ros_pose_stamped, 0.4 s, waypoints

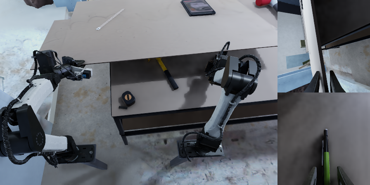R 482 -492 15, 76 -35 -54, -41 -91 1, 34. L 395 249 188, 71 -50 -49, -50 13 -86, 17. Camera -129 -13 844, 47 -1 -88, -4 -100 -1
right_pose: {position: {x: 0.4820, y: -0.4920, z: 0.0152}, orientation: {x: 0.860, y: -0.182, z: 0.466, w: 0.102}}
right_gripper: {position: 0.0340}
left_pose: {position: {x: 0.3951, y: 0.2486, z: 0.1878}, orientation: {x: -0.464, y: 0.728, z: -0.468, w: 0.192}}
left_gripper: {position: 0.0173}

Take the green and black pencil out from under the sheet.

right_gripper: {position: 0.0000}
left_pose: {position: {x: 0.4036, y: 0.2469, z: 0.2002}, orientation: {x: -0.442, y: 0.725, z: -0.480, w: 0.219}}
left_gripper: {position: 0.0000}
